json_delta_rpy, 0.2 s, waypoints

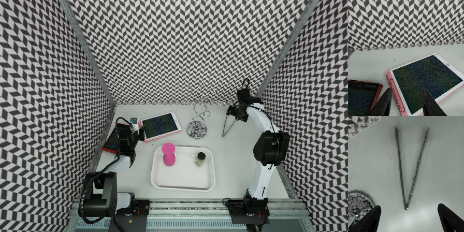R 492 -321 153, 38 -9 -92, -43 -90 -9, 78. L 404 281 174, 95 -13 -28, -14 -99 0, 39. Camera -108 69 910, 63 1 -78, 0 -100 -1

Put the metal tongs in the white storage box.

{"right": {"position": {"x": 22.0, "y": -14.7, "z": -15.2}, "rotation": {"roll": -4.9, "pitch": 2.4, "yaw": -5.1}, "grip": 0.86}, "left": {"position": {"x": 0.0, "y": 0.0, "z": -0.2}, "rotation": {"roll": 0.0, "pitch": 0.1, "yaw": 0.1}, "grip": 0.44}}
